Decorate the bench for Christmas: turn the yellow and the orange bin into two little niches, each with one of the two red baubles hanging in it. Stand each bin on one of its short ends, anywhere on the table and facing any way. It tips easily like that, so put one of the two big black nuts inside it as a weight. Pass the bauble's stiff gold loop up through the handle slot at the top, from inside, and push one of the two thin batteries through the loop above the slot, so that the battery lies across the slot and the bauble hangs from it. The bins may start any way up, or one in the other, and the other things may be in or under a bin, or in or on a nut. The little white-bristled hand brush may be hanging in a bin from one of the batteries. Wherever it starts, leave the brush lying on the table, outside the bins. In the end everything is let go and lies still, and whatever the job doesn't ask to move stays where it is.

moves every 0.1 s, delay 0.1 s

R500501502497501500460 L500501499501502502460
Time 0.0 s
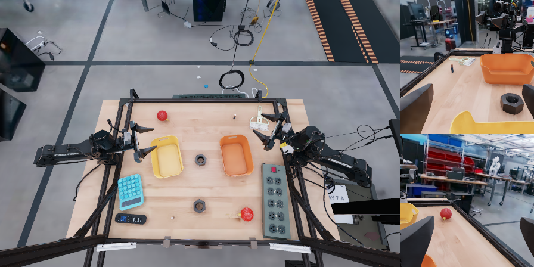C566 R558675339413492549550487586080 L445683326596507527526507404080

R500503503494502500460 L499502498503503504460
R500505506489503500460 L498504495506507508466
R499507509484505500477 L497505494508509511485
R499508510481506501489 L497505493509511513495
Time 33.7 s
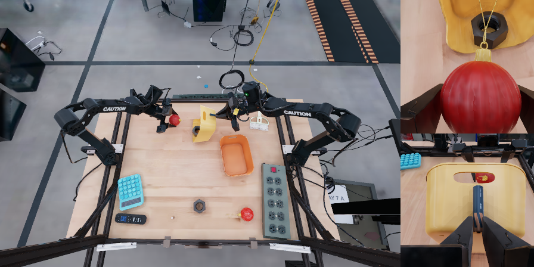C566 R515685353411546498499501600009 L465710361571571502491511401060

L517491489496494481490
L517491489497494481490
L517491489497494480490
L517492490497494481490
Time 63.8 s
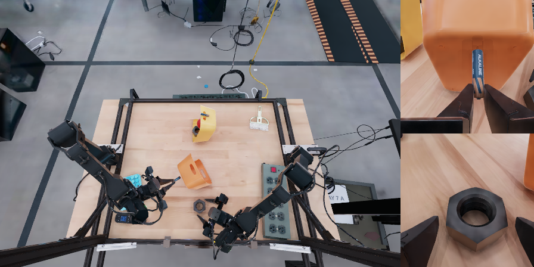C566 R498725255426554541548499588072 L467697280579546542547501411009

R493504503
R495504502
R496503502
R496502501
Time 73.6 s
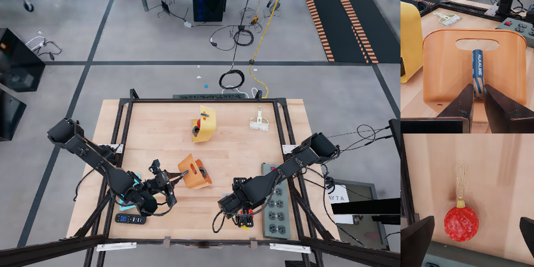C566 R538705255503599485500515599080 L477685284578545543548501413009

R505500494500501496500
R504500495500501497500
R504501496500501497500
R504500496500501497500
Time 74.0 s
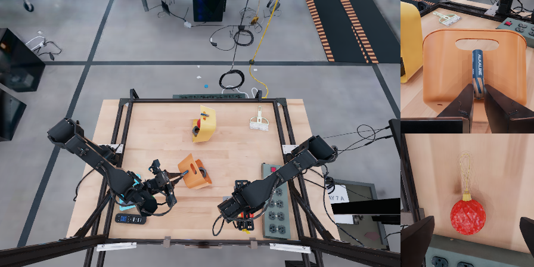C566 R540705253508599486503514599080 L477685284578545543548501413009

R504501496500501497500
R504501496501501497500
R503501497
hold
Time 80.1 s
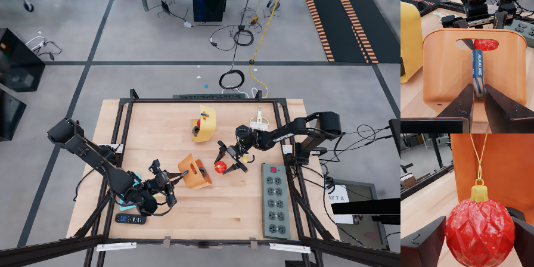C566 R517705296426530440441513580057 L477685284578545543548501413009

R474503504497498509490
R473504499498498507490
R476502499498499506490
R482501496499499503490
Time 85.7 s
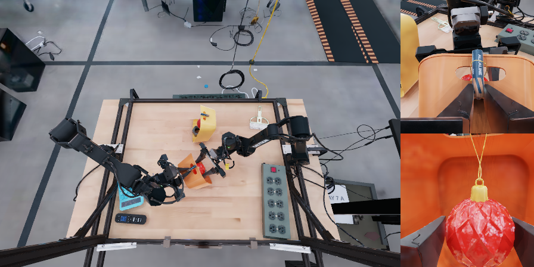C566 R494701292417516446446507584057 L485682289578545543548501412009

L502499501
hold
hold
hold
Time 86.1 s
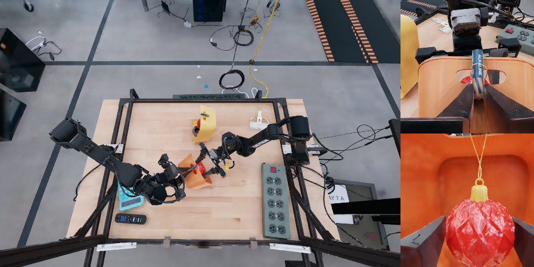C566 R494701292417516446446507584057 L485682290578545543548501412009

R499501499499500501490 L500500500501501500492
R498502499498500502490
R497502499498500504490
R497503499497500505490
R496503499497500505490
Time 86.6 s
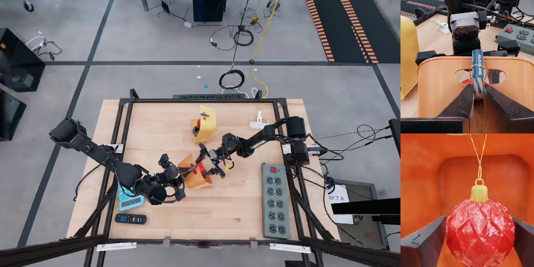C566 R493702291417512446446507584057 L485682289579545543547502412009

R496502498497500505490
R497502499498500504490
R499502500
hold
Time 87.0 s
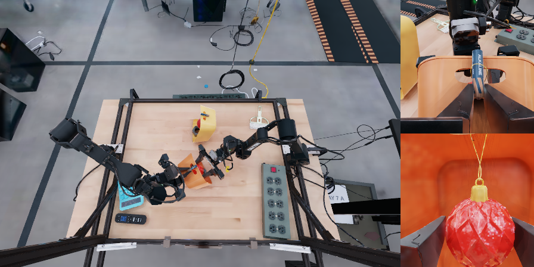C566 R492703291417505445445507583057 L485683289579545543547502412009

R500502500500500500520
R500502501500501500520
R500502500500500499518
hold
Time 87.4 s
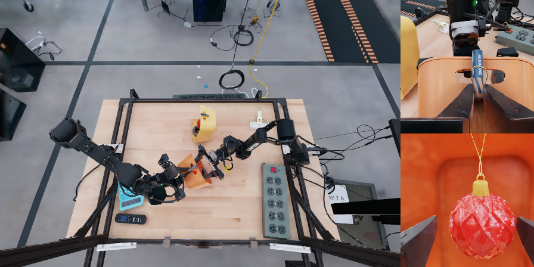C566 R492703291417505445446507584075 L485682289579545543547501412009

hold
hold
hold
hold
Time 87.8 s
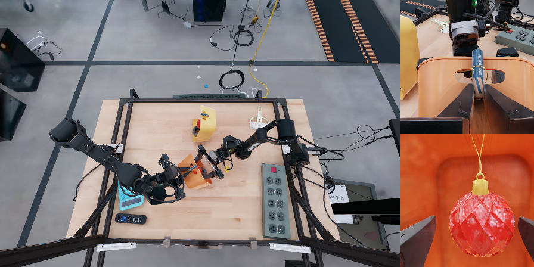C566 R492703291417505445446507584076 L485682289579545543547501412009

hold
L500500500500501500514
L500501500500501500511
L500501500500501500508
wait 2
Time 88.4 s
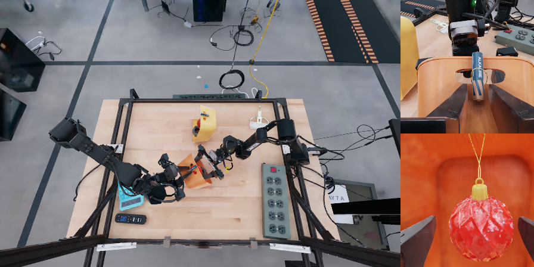C566 R492703291417505445446507584076 L485682289579544542546502411019

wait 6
R504500503 L498498498
R508500506 L496495498
R517500511 L491492496
R524500515 L488489495
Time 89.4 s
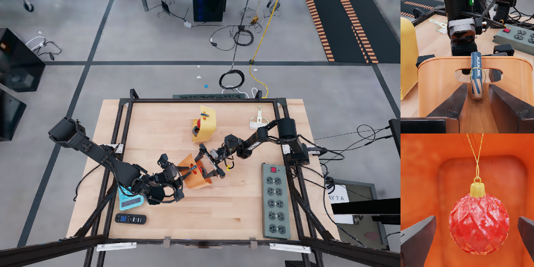C566 R494703292416505445446507584076 L484681289579545541545502411019

R530498516 L481488498
R532496513 L478487501
R524497509 L482491502500499501500
R520496505 L483493503
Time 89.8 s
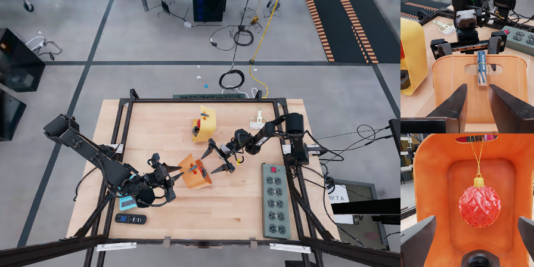C566 R505701298416505445446507584076 L477677288579544542546502411019

R519495503 L483495504
R519496502 L484495504
R515497502 L488496503
R512497502 L490497502
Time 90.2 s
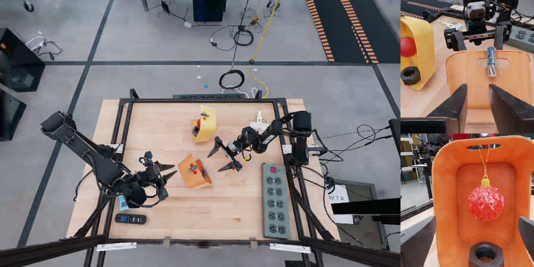C566 R512699300416504445446507584076 L471674289579545542546502411019

R508498501 L493498502
R507499500 L494498502
R506499500 L495498502
R506499501 L495498501
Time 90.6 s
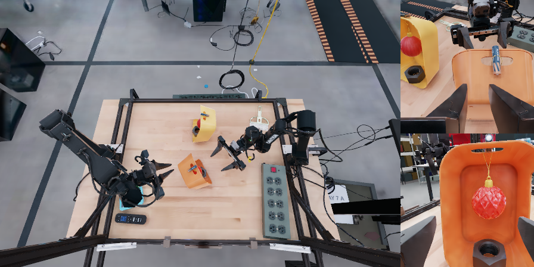C566 R515698300416504445446507584076 L468673290579545542546502411019

R505498501 L496499501
R505499501 L496499502
R506499500 L496498502
R505500500 L497499501
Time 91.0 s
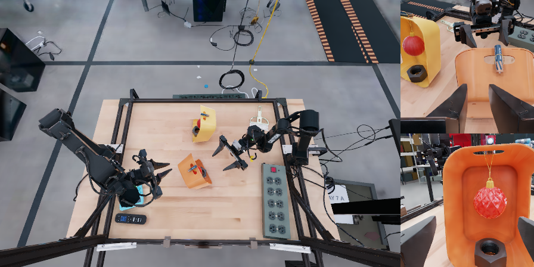C566 R517698300416504445446507584076 L467672290579545542546502411019

R502500500
hold
hold
hold
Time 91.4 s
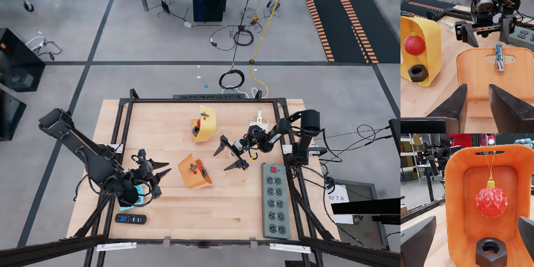C566 R518697300416504445446507584076 L466672291579545542546502411019

hold
hold
hold
hold
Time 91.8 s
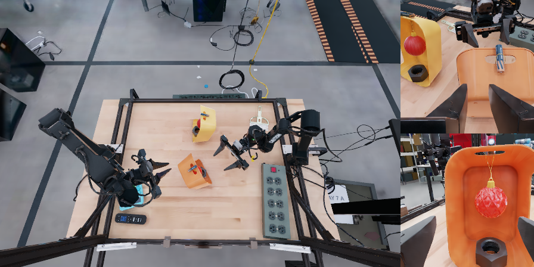C566 R518697300416504445446507584076 L466672291579545542546502411019

hold
hold
hold
hold
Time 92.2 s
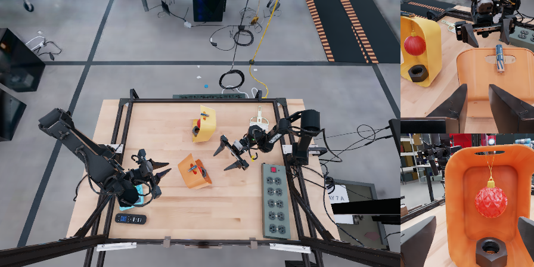C566 R518697300416504445446507584076 L466672291579545542546502411019

hold
hold
hold
hold
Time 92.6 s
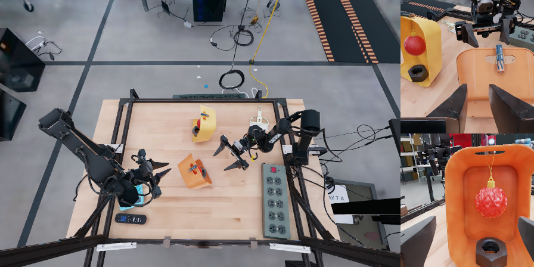C566 R518697300416504445446507584076 L466672291579545542546502411019

done
